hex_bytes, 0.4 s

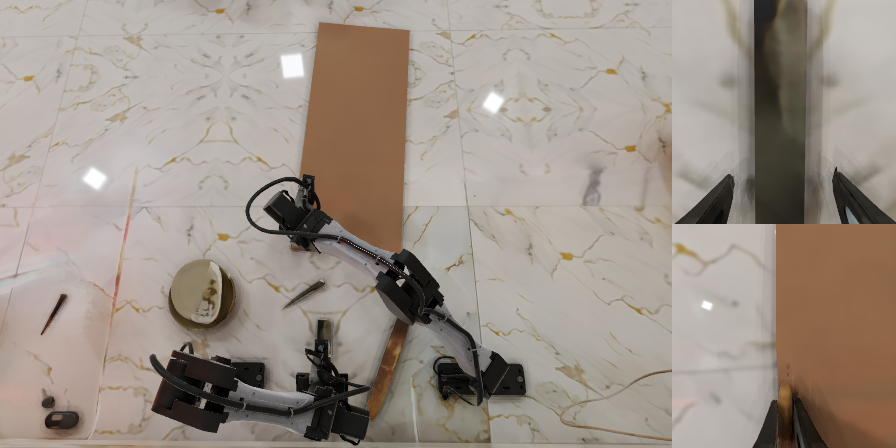R -130 1084 421, -16 82 55, 97 25 -9, 10. L -58 1090 11, 3 92 39, 100 -2 -2, 70. Camera 1112, -3 94 34, 100 3 0

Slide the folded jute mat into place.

8038068027FC7FF80BFFF7F580D8038107FD7F53B8
